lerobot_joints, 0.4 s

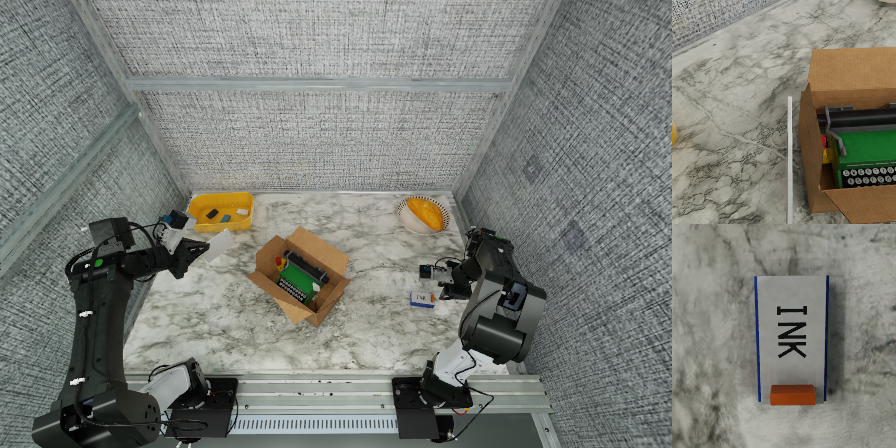R joints -26 93 63 -64 -15 -107, 255 -377 87, 5 25 -97, 99 -15 1, 40. L joints 22 61 64 -54 51 44, 278 274 288, 65 -57 -50, -66 -75 0, 2. Camera -125 -52 873, 63 -1 -78, 0 -100 0
{"right_j1.pos": -25.5, "right_j2.pos": 93.1, "right_j3.pos": 63.3, "right_j4.pos": -63.8, "right_j5.pos": -14.7, "right_j6.pos": -106.9, "right_grip.pos": 43, "left_j1.pos": 22.1, "left_j2.pos": 61.4, "left_j3.pos": 63.7, "left_j4.pos": -54.0, "left_j5.pos": 50.9, "left_j6.pos": 44.5, "left_grip.pos": 2}

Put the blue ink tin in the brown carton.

{"right_j1.pos": -25.4, "right_j2.pos": 92.8, "right_j3.pos": 63.4, "right_j4.pos": -64.8, "right_j5.pos": -14.7, "right_j6.pos": -106.7, "right_grip.pos": 44, "left_j1.pos": 22.1, "left_j2.pos": 61.4, "left_j3.pos": 63.7, "left_j4.pos": -54.0, "left_j5.pos": 50.9, "left_j6.pos": 44.5, "left_grip.pos": 0}
